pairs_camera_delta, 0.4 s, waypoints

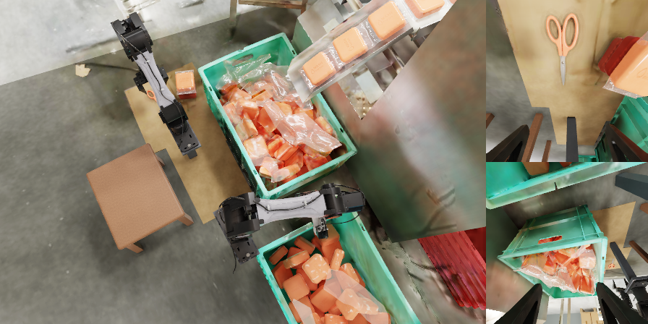R 217 120 1185, -7 -2 100, -97 22 -7, 65. L -393 -336 1621, 7 43 90, 89 -44 14, 91. Camera 1662, 0 -28 -96

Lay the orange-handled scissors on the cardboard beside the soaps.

R: position x=+0 y=+0 z=+0 rotation rx=+0.0 ry=-0.1 rz=+0.0 grip=+1 | L: position x=-5 y=-21 z=-2 rotation rx=+3.5 ry=-1.5 rz=-0.6 grip=+1
